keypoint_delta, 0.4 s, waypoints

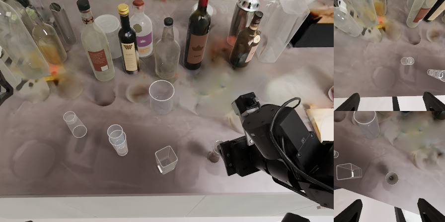R 173 486 197, -18 81 55, 95 -1 33, 82. L -350 390 264, 0 87 50, 100 0 0, 92. Camera 702, 3 87 50, 100 -3 0

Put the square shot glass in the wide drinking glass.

R410556448477476507460479527
